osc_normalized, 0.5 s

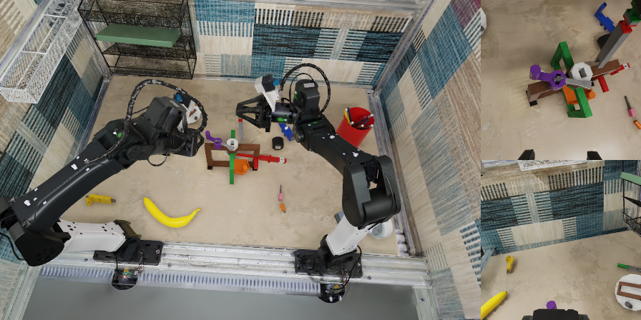R 355 -14 287, 10 99 -7, 98 -11 -15, 26. L 247 106 282, 56 -38 -74, -29 -92 26, 33. Camera -184 -28 946, 49 1 -87, 6 -100 2

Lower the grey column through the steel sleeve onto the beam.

[-0.081, 0.068, -0.011, 0.038, -0.086, 0.100, 1.00, 0.000, 0.000, 0.000, 0.000, 0.000, 0.000, 0.27]
